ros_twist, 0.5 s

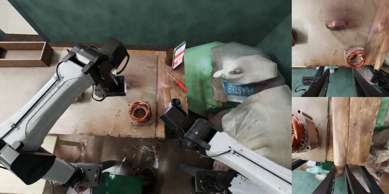R 210 -91 78, 25 12 -96, 11 -99 -10, 24. L 317 143 172, 6 -6 -100, 9 -99 6, 55. Camera 105 15 702, 36 2 -93, 5 -100 0

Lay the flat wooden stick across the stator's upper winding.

right_twist: {linear: {x: 0.016, y: -0.018, z: -0.078}, angular: {x: 0.01, y: 0.00, z: -0.02}}
right_gripper: {position: 0.000}
left_twist: {linear: {x: -0.012, y: 0.062, z: 0.013}, angular: {x: 0.04, y: -0.10, z: -0.04}}
left_gripper: {position: 0.056}
